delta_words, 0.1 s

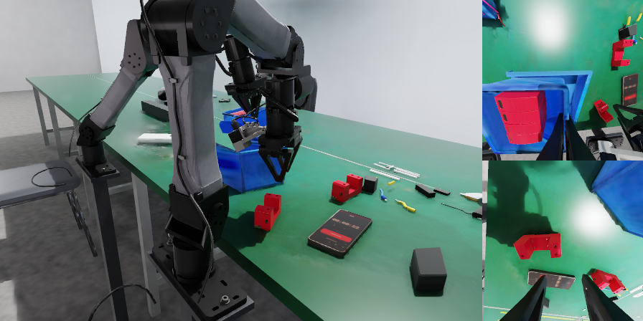R 88 263 648, 7 100 1, 39 -4 92, 52. L 32 181 841, 26 97 3, 61 -14 -78, 3. Camera 361, 0 35 94, 100 0 0

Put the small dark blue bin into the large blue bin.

R left 7 down 4 near 6 tipnear 2 ccw 1 tipleft 2 close 1 L left 2 up 4 tipright 1 close 3
